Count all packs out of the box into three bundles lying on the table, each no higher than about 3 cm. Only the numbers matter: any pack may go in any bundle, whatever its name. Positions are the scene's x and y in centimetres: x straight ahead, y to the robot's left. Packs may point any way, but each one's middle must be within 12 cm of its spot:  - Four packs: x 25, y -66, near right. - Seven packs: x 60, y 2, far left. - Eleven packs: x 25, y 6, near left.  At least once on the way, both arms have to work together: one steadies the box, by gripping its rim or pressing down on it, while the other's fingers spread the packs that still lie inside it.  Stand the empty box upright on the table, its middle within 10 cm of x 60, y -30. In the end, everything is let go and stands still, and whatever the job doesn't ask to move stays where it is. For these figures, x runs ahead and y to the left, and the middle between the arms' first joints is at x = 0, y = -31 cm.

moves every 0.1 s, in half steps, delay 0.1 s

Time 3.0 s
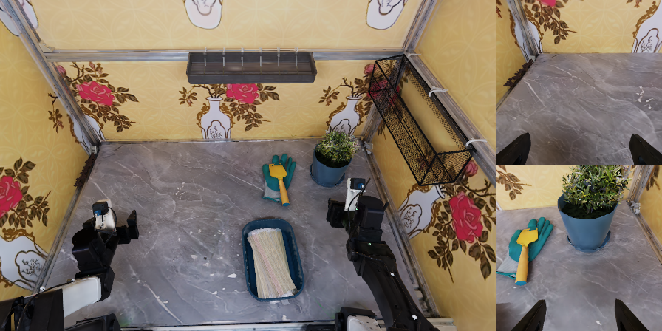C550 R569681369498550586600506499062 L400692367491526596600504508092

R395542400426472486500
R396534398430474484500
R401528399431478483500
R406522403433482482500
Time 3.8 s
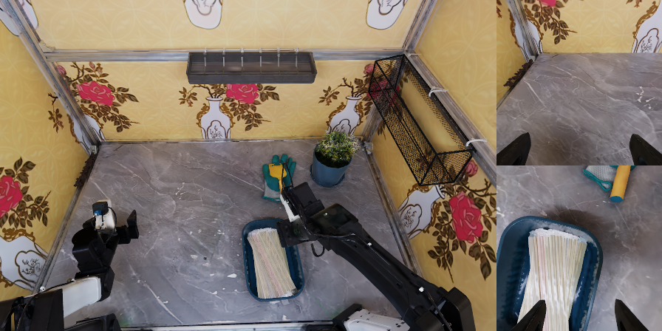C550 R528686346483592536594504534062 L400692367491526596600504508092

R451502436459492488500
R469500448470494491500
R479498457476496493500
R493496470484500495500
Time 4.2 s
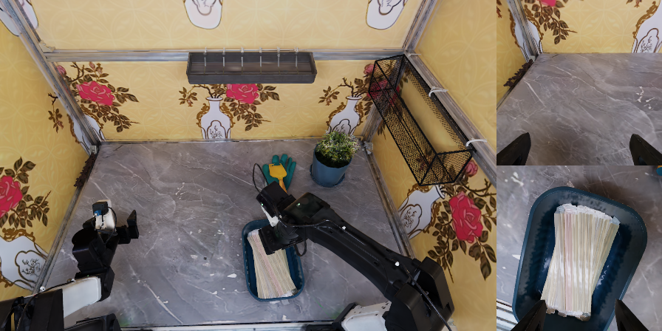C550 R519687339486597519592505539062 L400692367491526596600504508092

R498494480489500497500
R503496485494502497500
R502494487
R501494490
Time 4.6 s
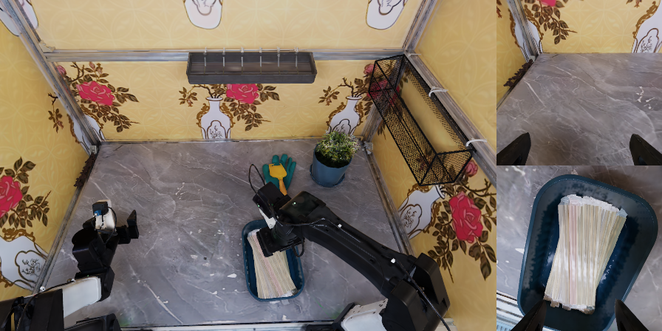C550 R518687337487598515592506538062 L400692367491526596600504508092

R501494490
R502494492
R502494492
R502494492
R502494492
R502494492
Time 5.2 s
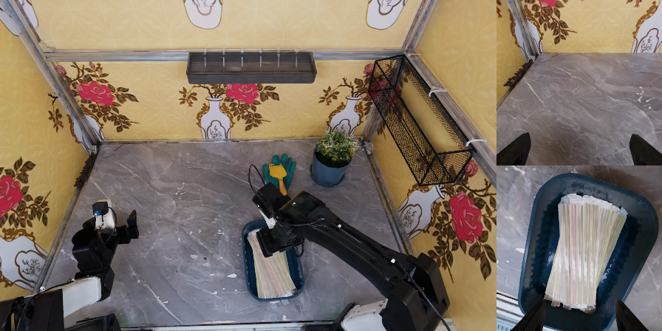C550 R518687337488598514592506538062 L400692367491526596600504508092

R501494493
R500496496
hold
hold
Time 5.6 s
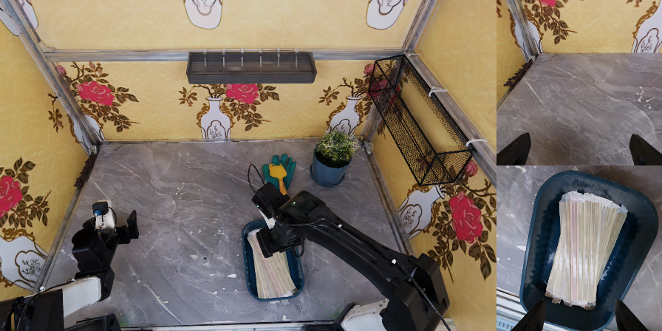C550 R518686336488598513592506538062 L400692367491526596600504508092

hold
hold
R488526507499500503510
R475554512501500506510
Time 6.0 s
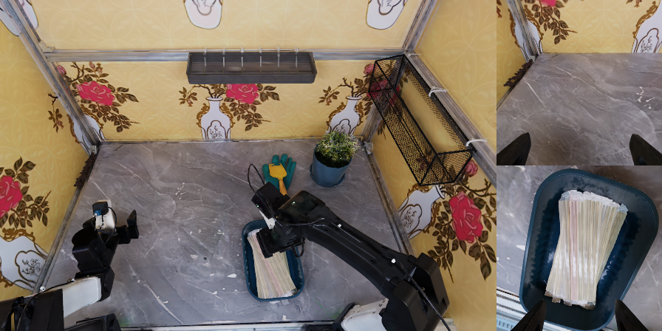C550 R518686336489598513592506538066 L400692367491526596600504508092

R466574517502500508506
R464580518503500510500
R463568520505500513500
R464554522508500514500
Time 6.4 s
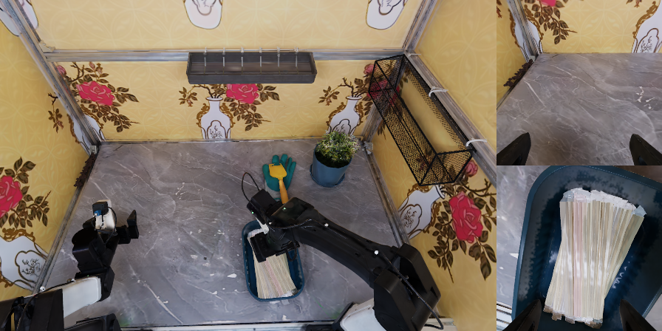C550 R515698337487598512592508538072 L400692367491526596600504508092

R468544520507500512500
R473538517506500511500
R480534513505502509500
R488526507501500506500
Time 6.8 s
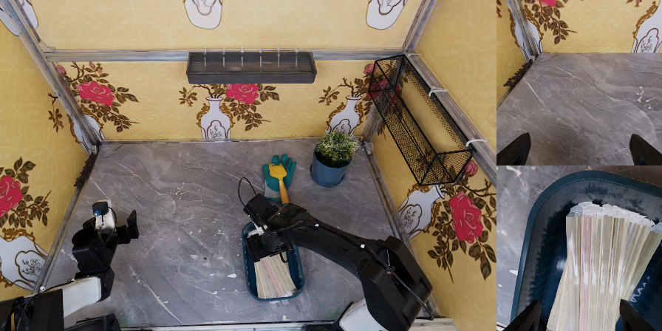C550 R511703340483597515592510538072 L400692367491526596600504508092

R490524503
R494526501
R497526499
R501528497
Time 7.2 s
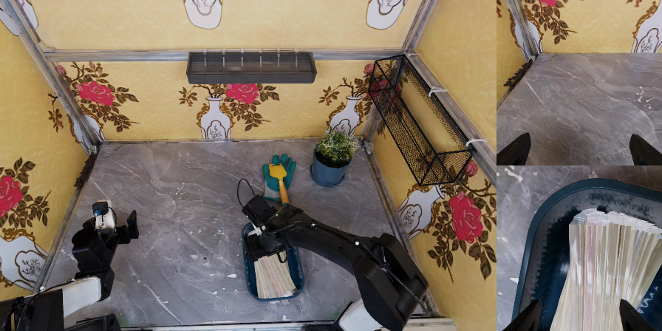C550 R510705341482597515592511538072 L400692367491526596600504508092

R501528497
R501526497
R501520497
R501516497
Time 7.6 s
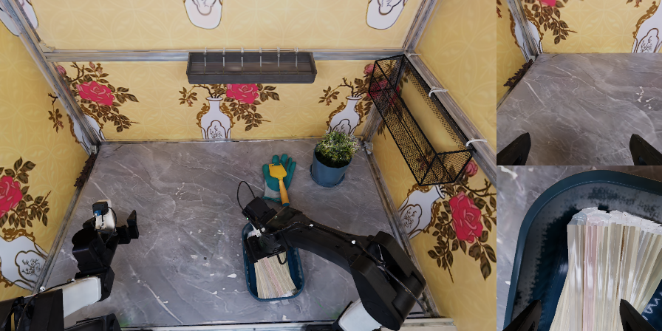C550 R510707341482597515592511538072 L400692367491526596600504508092

R501514497
R502514495
R503514494
R503514494
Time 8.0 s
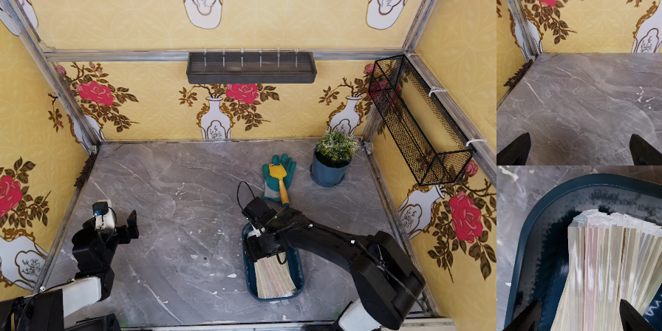C550 R509707341481597516592511538072 L400692367491526596600504508092

R503514494
R503514494
R503514494
R503510496
R501508497
R501508497
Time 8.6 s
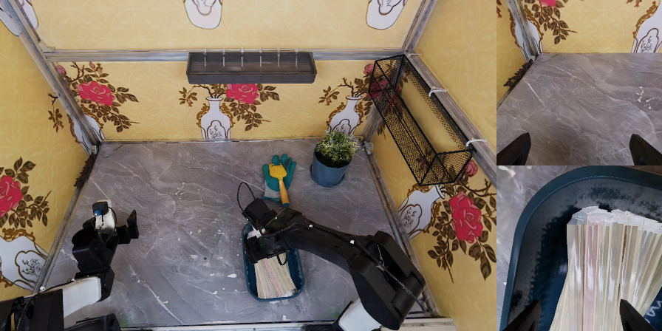C550 R510708341481597515592511538072 L400692367491526596600504508092

R501508497
R501508497
R501508497
R501506497
R501504497
hold
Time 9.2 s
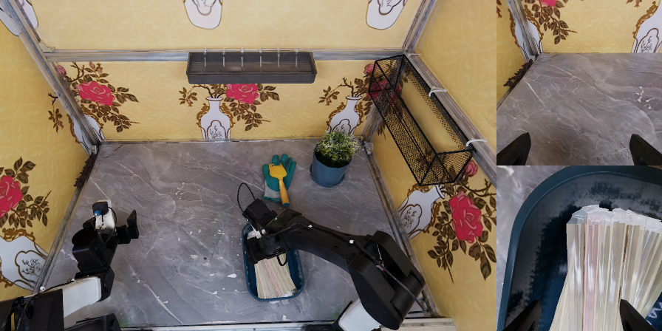C550 R510709341481597515592512538072 L400692367491526596600504508092

hold
R502506499499500498493
R504512498496500497493
R504518495495500496500
R504520495494500494500
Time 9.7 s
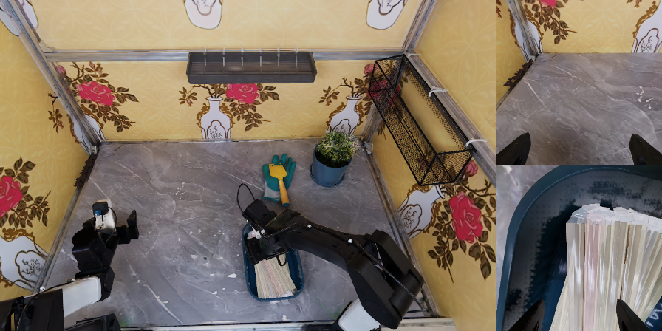C550 R510710340482597514592511538065 L400692367491526596600504508092

R505516497495500496500
R504514498495500496500
R504514498495500496500
R504512498
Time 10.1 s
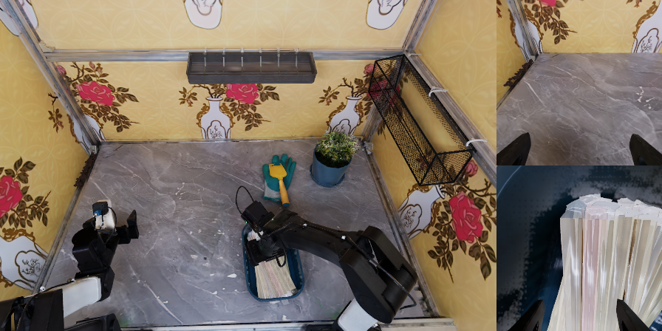C550 R510712340484598512592510538065 L400692367491526596600504508092

R504510498
R504510498
R504510498
R504510498
R504510498
R504508498
R504508498
R504510498
R504508498
R504508498
R504508498
R504508498
R504510498
R506510499497500495516
R506510499499500494516
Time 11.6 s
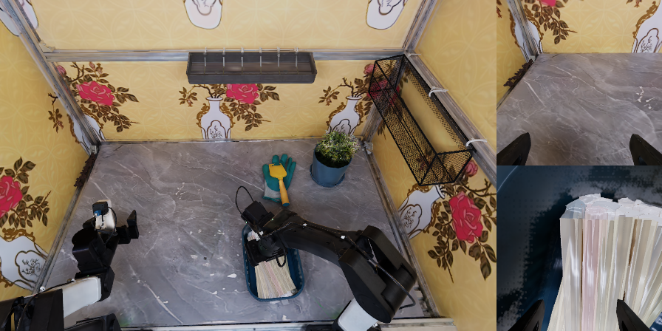C550 R510712340484598511592511538071 L400692367491526596600504508092

R509510500499500494510
R508506498
R506500499
R506500499
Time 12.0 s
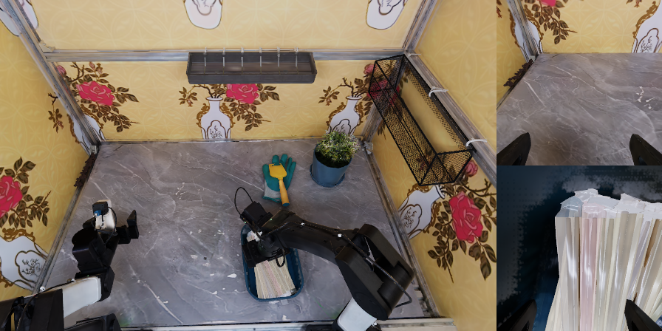C550 R510714340486598511592509538080 L400692367491526596600504508092

R506500499
R506500499
R506500499
R506500499
R504500500
R504500500
R504500500
R506500499
R506500499
R514500504504500491471
R524502510508500486471
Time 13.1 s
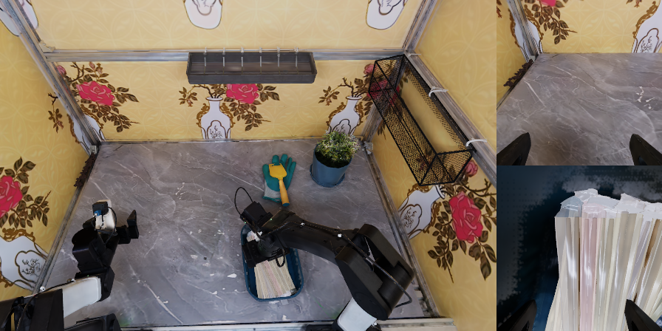C550 R510714340486598511592509538074 L400692367491526596600504508092

R520500507507500487484
R515500506504498491500
R509498504503498494500
R505498502
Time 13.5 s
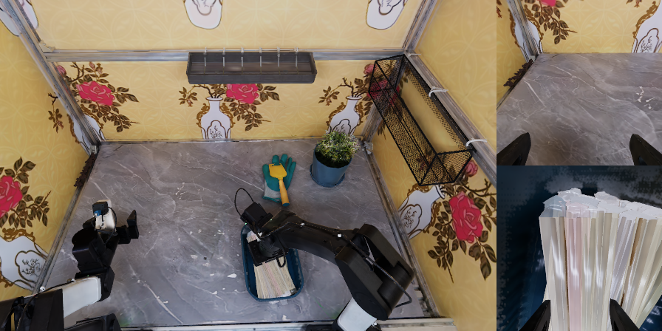C550 R512714341490599513593504538052 L400692367491526596600504508092

R505498502
R505498502
R505498502
R505498502
R505498502
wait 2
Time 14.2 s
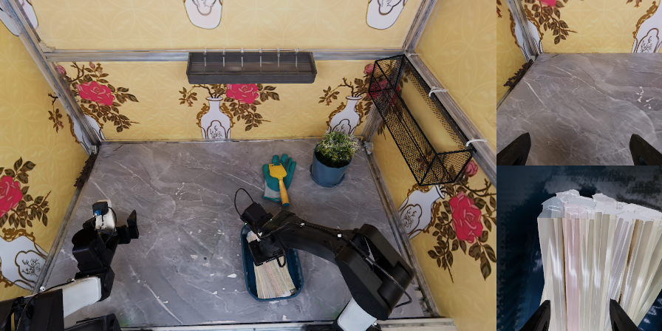C550 R513714341491599514592503538052 L400692367491526596600504508092

hold
hold
hold
R498498501
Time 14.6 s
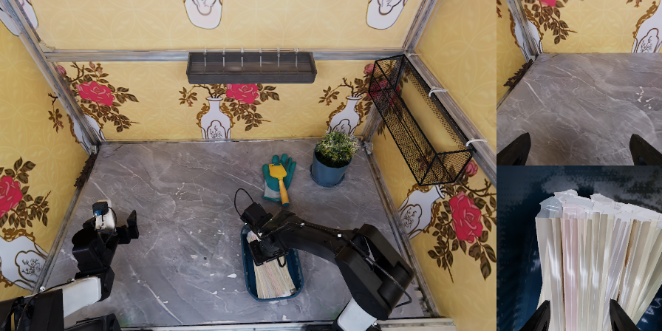C550 R513714341492599514592502538052 L400692367491526596600504508092

R500502500500500500495
R500504500499500498495
R500504500499500498495
R500504500499500498495
R500504500500500500495
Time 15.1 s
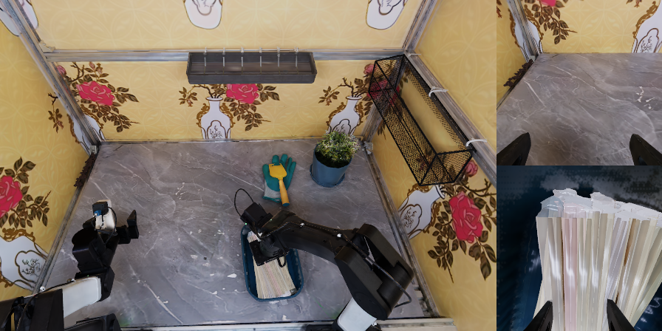C550 R514714341493599514592501538046 L400692367491526596600504508092

R498502501500500500495
R497502499498500501495
R497502499498500501495
R498502501500500500495
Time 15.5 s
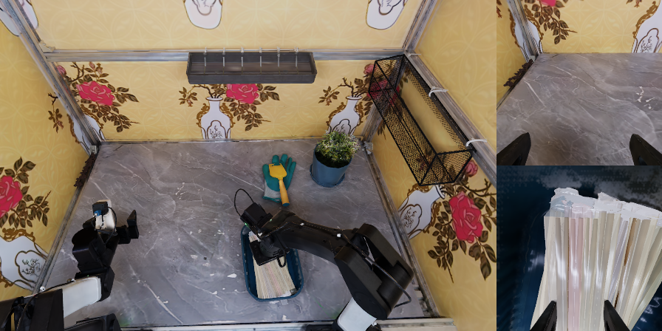C550 R514715341493599514592501538040 L400692367491526596600504508092

R498502501500500500495
R498502501498500501495
R497502499498500501509
hold
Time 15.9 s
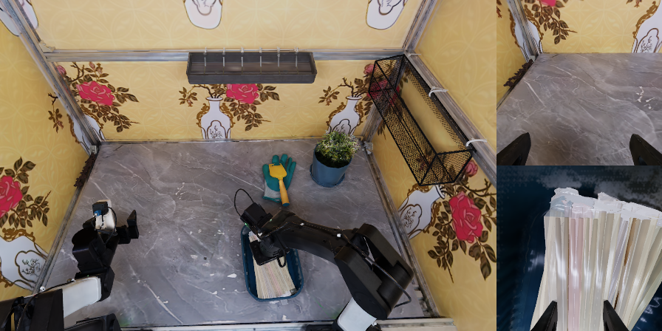C550 R514715341493599514592501539039 L400692367491526596600504508092

hold
hold
R498492501
R500482500
R500460500
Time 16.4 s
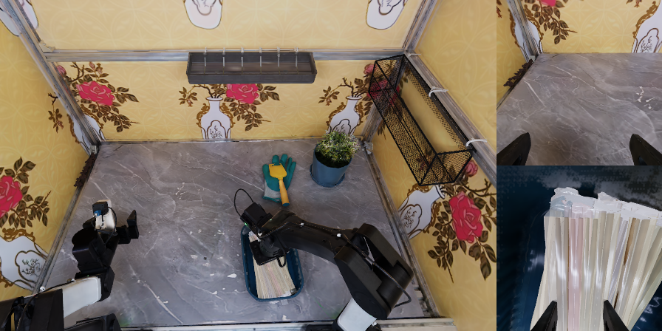C550 R514714341493599514592501539039 L400692367491526596600504508092

R496440502501500502500
R493412504
R496388505506500506500
R501380502506500506500
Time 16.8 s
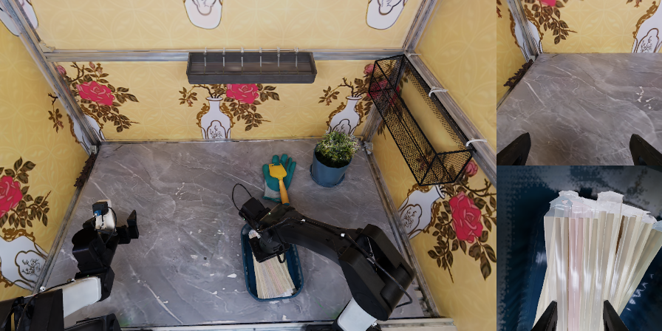C550 R513707341495599512592500539039 L400692367491526596600504508092

R510382497
R532408496
R550430495
R582456500
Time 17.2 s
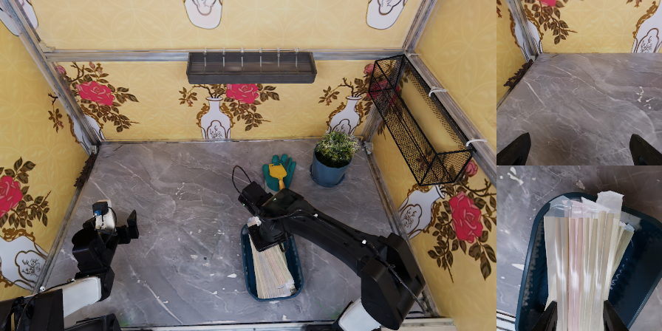C550 R514692342493599514592501540039 L400692367491526596600504508092

R600468507
R620478514
R632490512
R639494512499492503500
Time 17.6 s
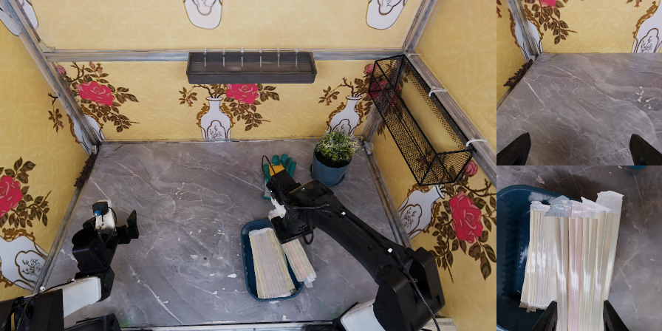C550 R534687346495599514594500535039 L400692367491526596600504508092

R637496513500490504500
R631496514503486505500
R626498513503484505500
R604510511504482507500
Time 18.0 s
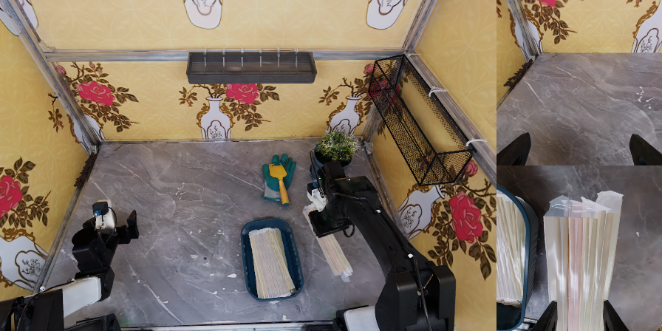C550 R560687349496599513595499531039 L400692367491526596600504508092

R586522512504482507500
R557552512504482507500
R539576513504486507500
R517592514506488506500
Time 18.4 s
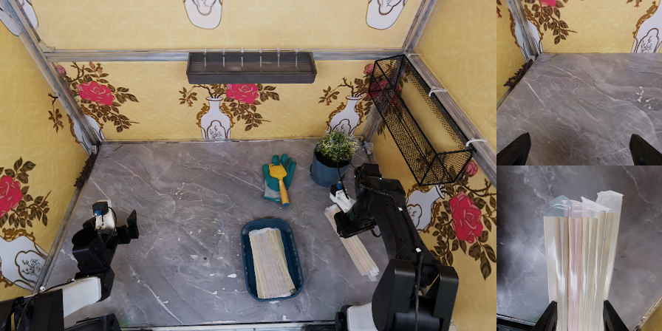C550 R572692349495599510594501535039 L400692367491526596600504508092

R504596520510492506500
R497588524515496506500
R499576528516498505500
R500552530516500505500
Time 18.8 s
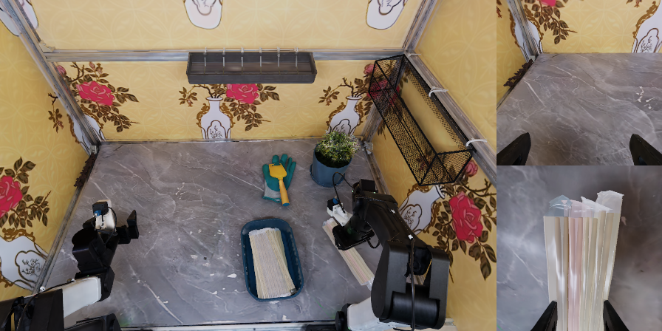C550 R574708347494600506592503538039 L400692367491526596600504508092

R500536530516500505500
R498524526515502506500
R496520518512502505500
R496520514510502506500
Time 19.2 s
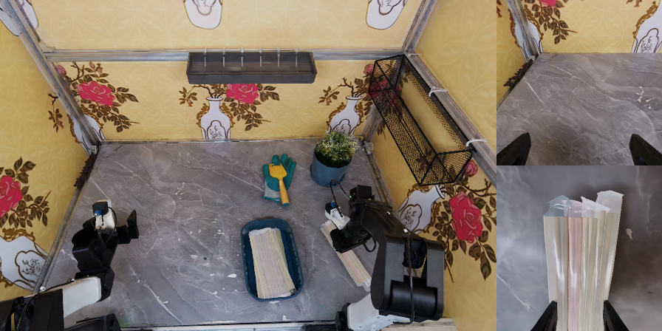C550 R574714349495599510592501539039 L400692367491526596600504508092

R496518509508502507500
R496514509506502506500
R495508507506502506500
R495504507506502506500
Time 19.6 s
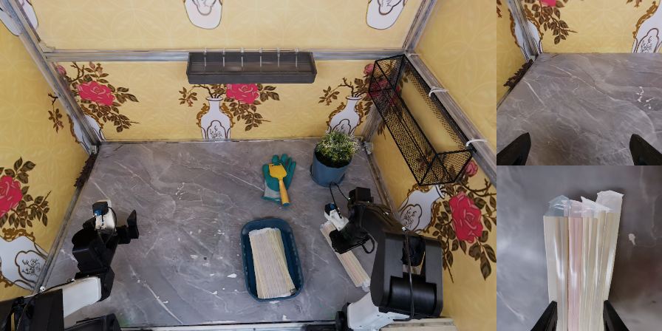C550 R574717349495599511592501539039 L400692367491526596600504508092

R495502507506502506500
R496502505506502506500
R495502503506502506500
R495502503506502506500
R495502503504502507500
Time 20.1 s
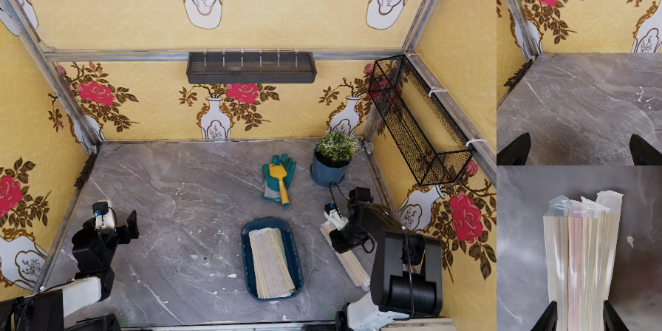C550 R574717350495599511592500539039 L400692367491526596600504508092

R495500503506502506500
R495500503506502506500
R496500505506502506500
R495500503506502506500
R495500503506502506500
R495500503506502506514
R496500505506502506511
R496500505506502506505
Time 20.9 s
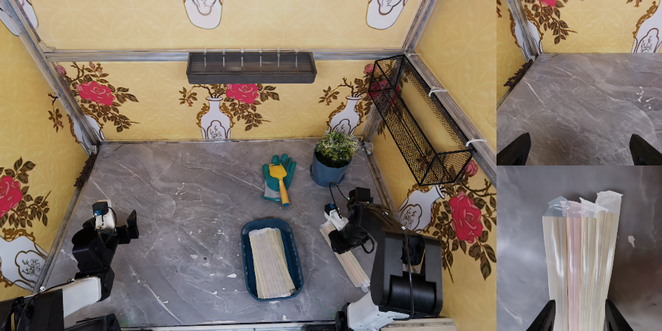C550 R574717350495599511592500539048 L400692367491526596600504508092

R496498505506502506500
R496498505505502504500
R495498503503502505500
R496488502
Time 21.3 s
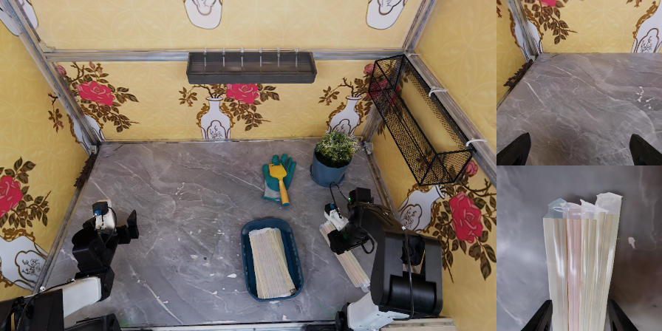C550 R574717350494599512592501539050 L400692367491526596600504508092

R496480502
R496456505505502504500
R497432506505502504500
R497400511506502503500
R497384506506502503500
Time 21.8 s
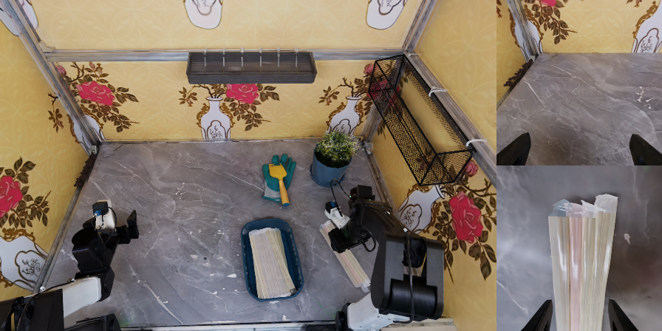C550 R574713350494599512592501539050 L400692367491526596600504508092

R484388491503500505500
R469398476501498506500
R446422459502480512500
R427438454510462518500
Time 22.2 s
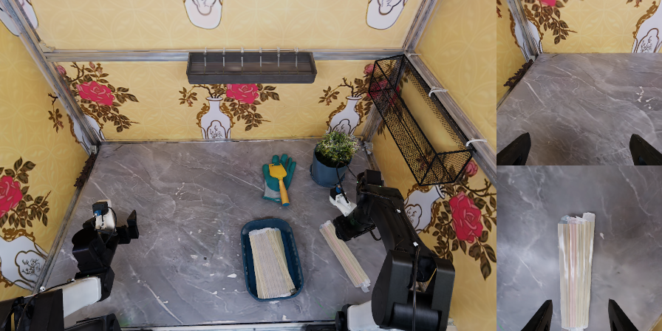C550 R574697352494599516592499540050 L400692367491526596600504508092

R406456449514448522500
R393468447518442524500
R385484440518438524500
R385488440519438526500
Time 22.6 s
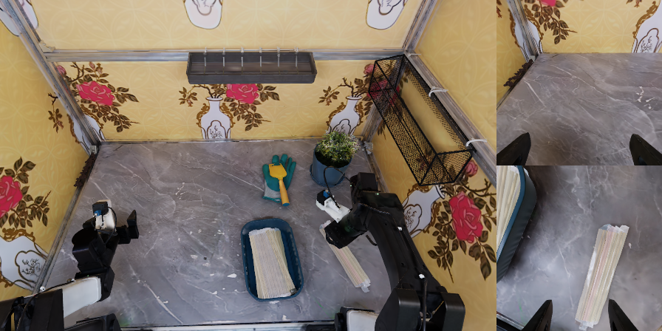C550 R559690343481596520577502564050 L400692367491526596600504508092

R393492438521438525500
R398494440522438527500
R411500437523438526500
R418502438524438528500
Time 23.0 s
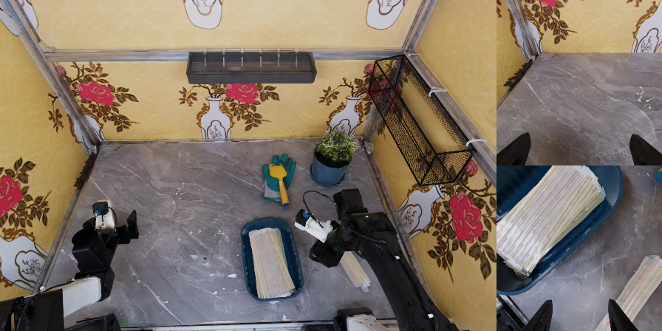C550 R544690332465592519553502585050 L400692367491526596600504508092

R425506434526438527500
R428510432527436528500
R434514427525436529500
R438514425525436529500
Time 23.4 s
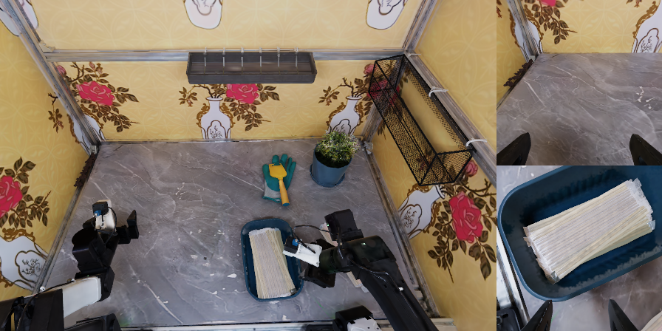C550 R536693322453587516528497596050 L400692367491526596600504508092

R443512429524440528500
R446508436522444527500
R456502453517458523500
R466500466512468518500
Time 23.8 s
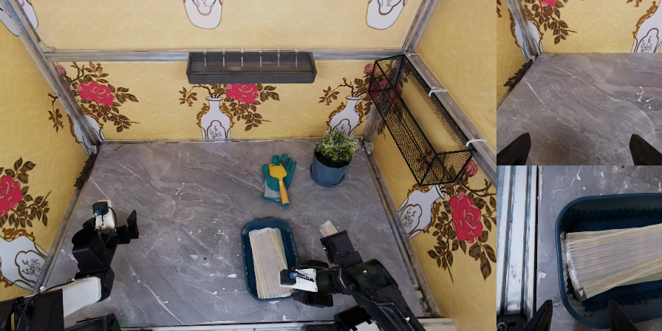C550 R529697310441580509500488599050 L400692367491526596600504508092

R474492482510482515500
R480490493507490512500
R485490497504494511500
R487492501501496511500
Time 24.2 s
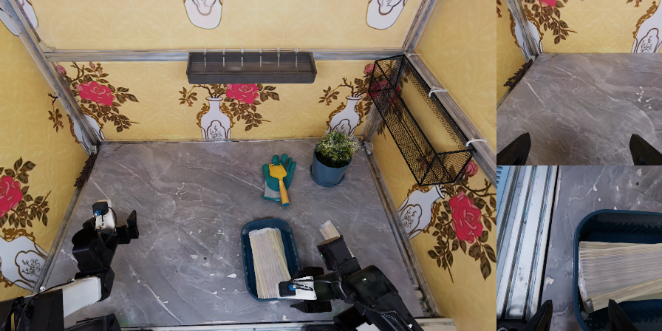C550 R527697307438578507491484598050 L400692367491526596600504508092

R487492498501496511500
R487492498501496511500
R487494498500496509500
R490494499500496509500
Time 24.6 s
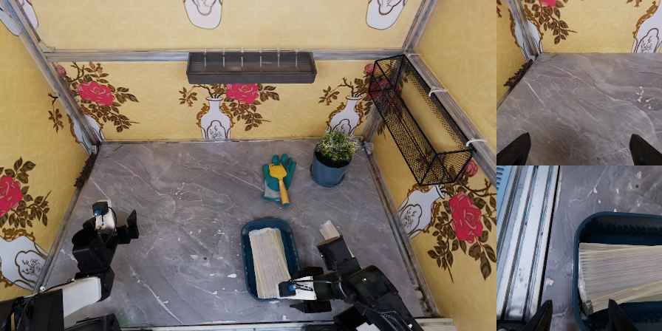C550 R526697307437578507490484598050 L400692367491526596600504508092

R490494499500498509500
R490494499500498509500
R490494499500498509500
R490494499500498509500
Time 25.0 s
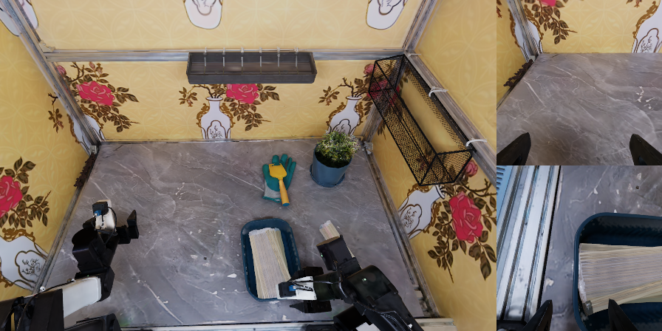C550 R526697307437577507490483598050 L400692367491526596600504508092

R490494499500498509500
R490494499500498509500
R490494499500498509500
R490494499501498506500
R494496501
R496496500
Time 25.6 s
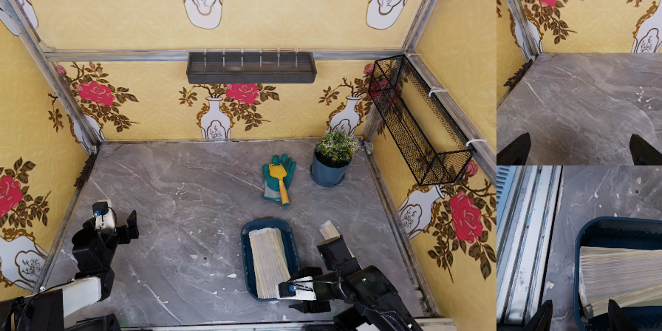C550 R525696307435576506489483598050 L400692367491526596600504508092

hold
hold
hold
R493506499501500502486
R487514501498500501486
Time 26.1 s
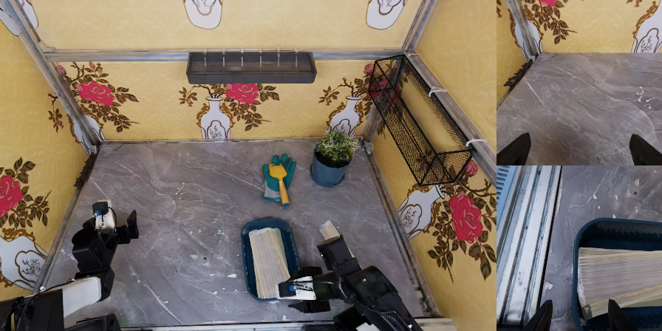C550 R525696307435576506489483598047 L400692367491526596600504508092

R477528499498500501492
R470536503
R470538507
R470534516504508498500
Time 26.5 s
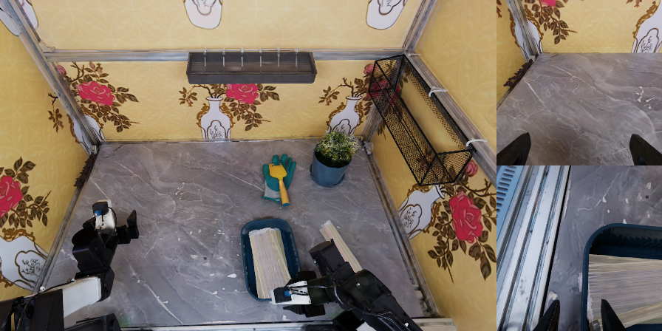C550 R522701305434575502485485598037 L400692367491526596600504508092

R476522522506510499500
R480516522506510499500
R485512522506510499500
R486512519504508498500
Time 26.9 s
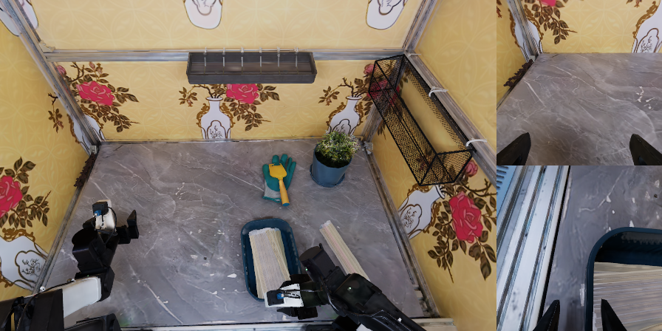C550 R518705305433575503486484598037 L400692367491526596600504508092

R491510516504508498500
R497506515504506498500
R499502514505506497500
R500500512504504498500
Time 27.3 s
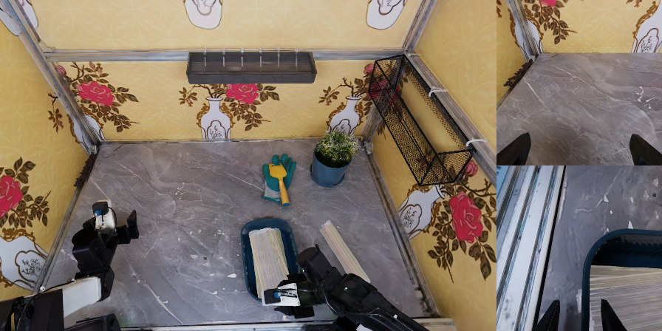C550 R517706306434575503487484598037 L400692367491526596600504508092

R501502511504504498500
R500502509
R500502509
R500502509
R502502508
R502502508
R501502506
R501502506
R501502506
R502502508
R502502508503504496494 L500500500500500500494
R502502508503504496494 L500500500500500500494
R502502508503504496488 L500500500500500500488
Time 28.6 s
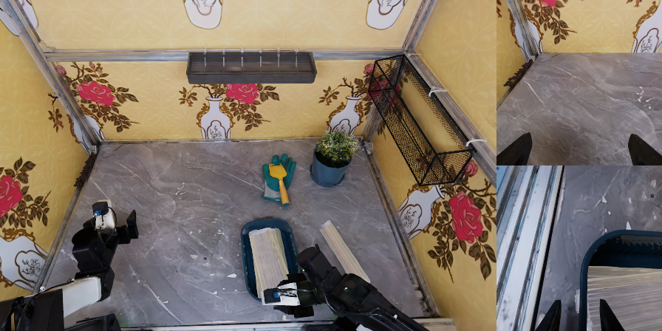C550 R517706306433574504488484598031 L400692367491526596600504508087

R502502508503504496488 L500500500500500500488
R502502508503504496488 L500500500500500500488
R501502506504504498488 L500500500500500500488
R500500504502502499490 L500500500500500500488
